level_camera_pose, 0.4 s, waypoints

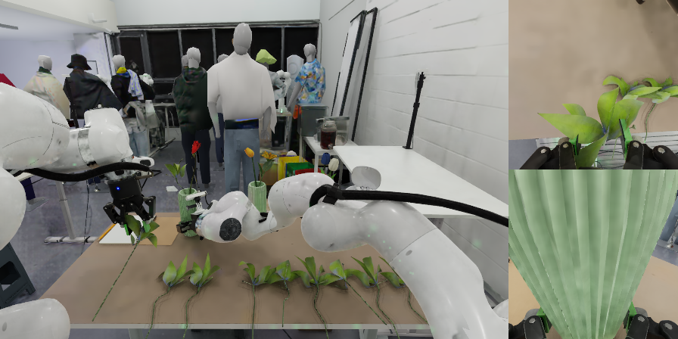R -264 562 982, -55 35 75, 81 0 59, 73. L -342 428 709, 13 99 0, 99 -13 5, 44. Camera 606, 0 33 94, 100 1 0
R434640496445535575581500559073 L415607427513599500599487505044

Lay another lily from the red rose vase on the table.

R434640496445535575581501559033 L415626424502599485599499511005
